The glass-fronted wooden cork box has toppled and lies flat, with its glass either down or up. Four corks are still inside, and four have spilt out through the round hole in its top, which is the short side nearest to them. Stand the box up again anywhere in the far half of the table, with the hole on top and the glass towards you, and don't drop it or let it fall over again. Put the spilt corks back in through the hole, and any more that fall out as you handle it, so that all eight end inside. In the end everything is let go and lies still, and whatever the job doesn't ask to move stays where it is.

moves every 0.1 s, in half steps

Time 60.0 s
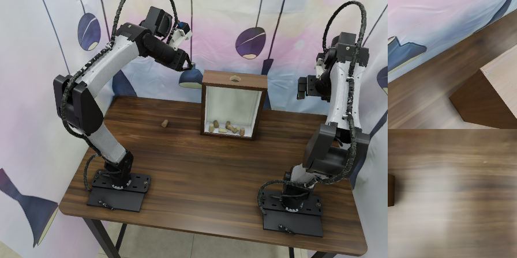C547 R595651424505589544599501488092 L490642454554572544574483435044

L392642496442472543500
L413668497435474552500
L421680502430474559500
L433682500427474564500
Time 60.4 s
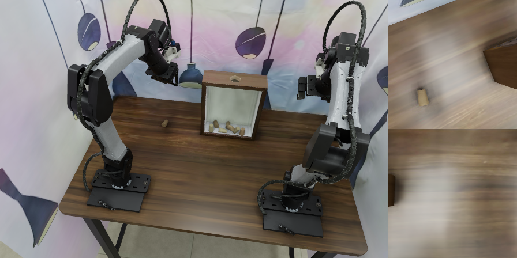C547 R595651424505589544599501488092 L478665457530592525586485452044

L437676495423472564500
L448656492434476556500
L460630492448482544500
L470588488470488527500
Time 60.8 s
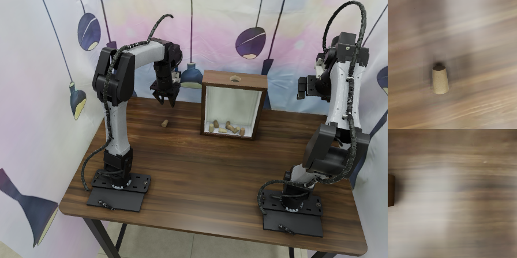C547 R595651424505589544599501488092 L472691458503600496593496464044

L480560489482492517500
L484534488489496510500
L486524488489498508500
L488520486489498508500
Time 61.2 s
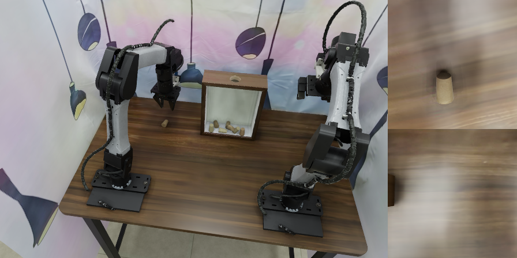C547 R595651424505589544599501488092 L472695458501600496594497465044

L485518484487498508500
L485518482487498508500
L485518480487498508500
L487514480487498506500
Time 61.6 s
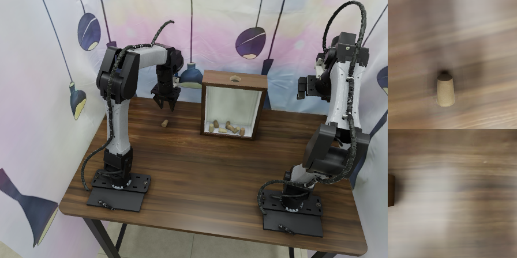C547 R595651424505589544599501488092 L471696458500600494594498466044

L489508483491498505500
L492502489494500503500
L495500493
L497500496
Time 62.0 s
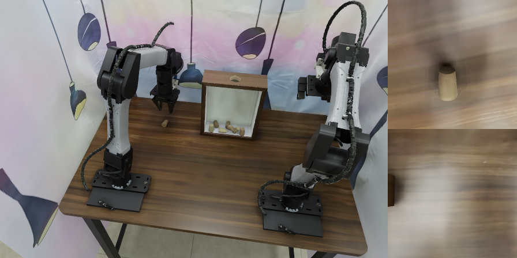C547 R595651424505589544599501488092 L470697456498600491594499467044

hold
hold
hold
L498518500
L496538501500500500500
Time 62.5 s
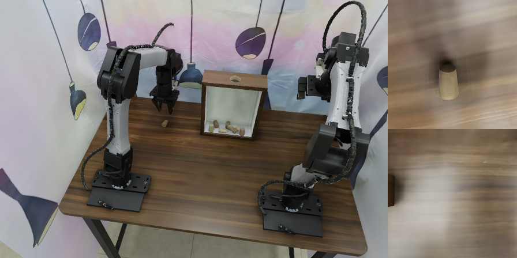C547 R595651424505589544599501488092 L469699455497599489594499467044

L494562503
L498576510504498497500
L502578514506498497500
L507572519508500497500
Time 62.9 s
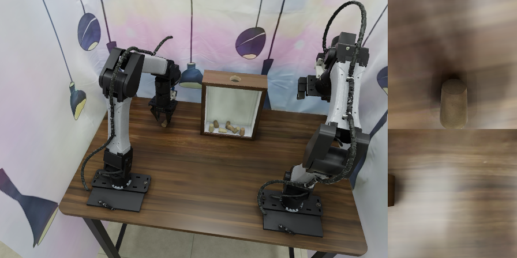C547 R595651424505589544599501488092 L467710453496599486595499468044

L512552525511500494500
L512538525511502494500
L509522523509502495500
L509512519508502497500
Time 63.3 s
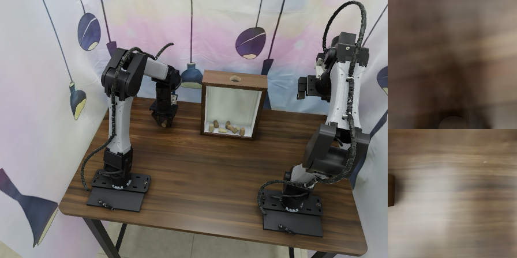C547 R595651424505589544599501488092 L468715454497599488595499468044

L506508515506500497500
L506508513
L506506513
L506506511
L505506509504500497460
L505506509504500497460
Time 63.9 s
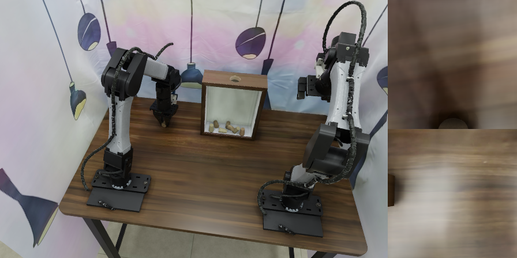C547 R595651424505589544599501488092 L468715455498599489595499468021

L503506508502500500478
L503506504502500500482
L503506504502500500482
L503506504502500500482
L503506504
L503506504
L503506504
L503506504
L503506504
L503506504
L503506504
L503506504
L502480502504502497490
L504454501506504497490
L513404490518514487490
L522354483533524477490
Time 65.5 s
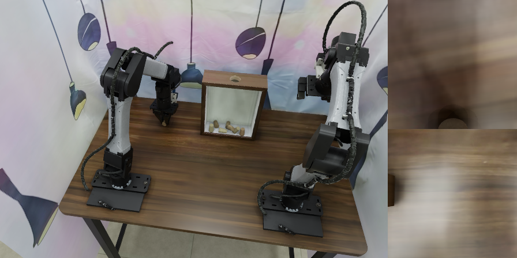C547 R595651424505589544599501488092 L468711456500600494594498466019

L531310467548534467490
L537302450551542460490
L543318435545544461490
L544334429539544462490
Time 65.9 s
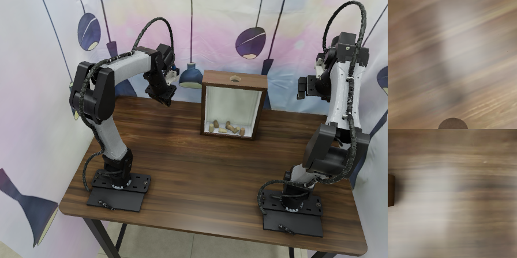C547 R595651424505589544599501488092 L473681451520596522586494450019

L552338430535544462490
L559330433537544462490
L572316443542544457490
L581312444546544455490
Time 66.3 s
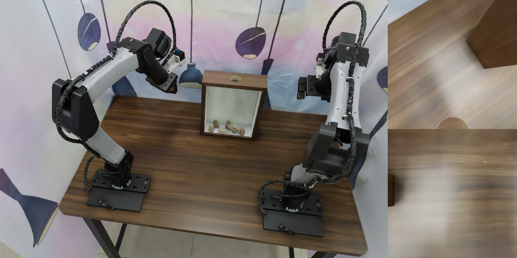C547 R595651424505589544599501488092 L483657444542584534573492432019

L597316447549544450490
L612320451551546448490
L631350468551546448490
L639374483549544446490
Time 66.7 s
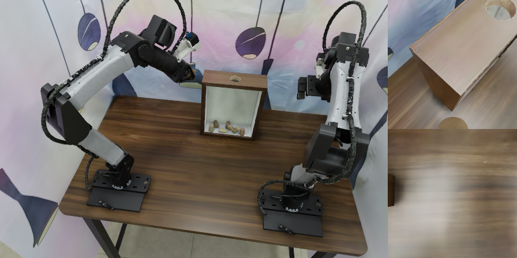C547 R595651424505589544599501488092 L500638438565565538554495416019

L636424502538536458490
L632466517526526470490
L603492515514518484490
L574494509508512489490
